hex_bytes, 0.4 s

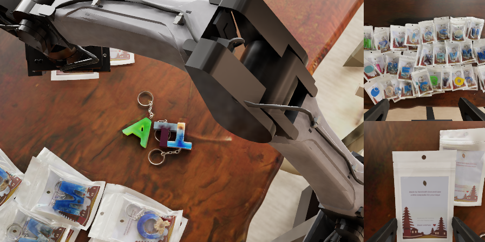R -177 706 354, -9 96 28, 99 7 9, 75. L -256 453 -174, -38 89 26, 53 -2 85, 92. Camera 758, 0 94 33, 100 0 0

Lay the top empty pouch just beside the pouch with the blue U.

7EC7E880080F7FD805422800800800800800800000
